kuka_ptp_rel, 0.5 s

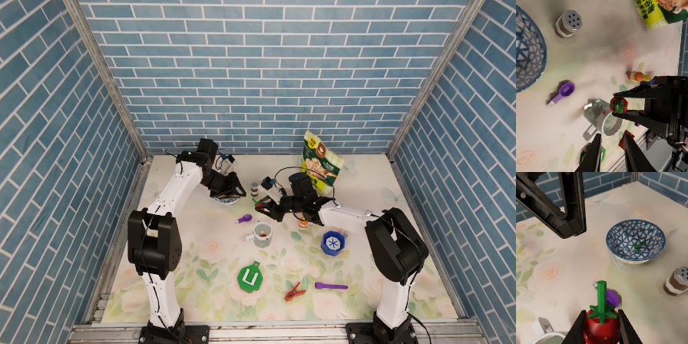R joints 32 111 70 5 -34 -14, 382 48 123, 26 83 -49, 92 -37 -13, 28. L joints -12 112 101 -64 39 -10, 393 114 179, 7 -65 -75, -15 -75 64, 23. Camera -112 71 916, 63 -2 -77, -2 -100 1

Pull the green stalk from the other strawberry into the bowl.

R: GRIP(26.6)
L: PTP_REL {A1 -2.57, A2 0.64, A3 -3.46, A4 6.97, A5 -0.92, A6 -3.61}
L: GRIP(24.0)
